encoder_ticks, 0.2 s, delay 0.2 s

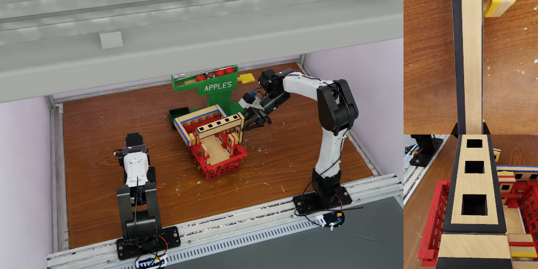R joints 15 99 73 -61 -60 -85, 275 -93 170, -16 85 -51, 98 18 -1, 34. L joints -4 57 34 -53 1 4, 181 292 61, 23 -3 -97, -14 -99 -1, 15. Camera -598 311 1164, 65 -19 -74, -27 -96 1
2217,3170,2882,1353,1364,1079,34,2004,2701,2433,1443,2055,2095,15

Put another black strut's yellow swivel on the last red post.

2208,3166,2891,1348,1356,1075,60,1950,2743,2545,1481,2077,2164,0
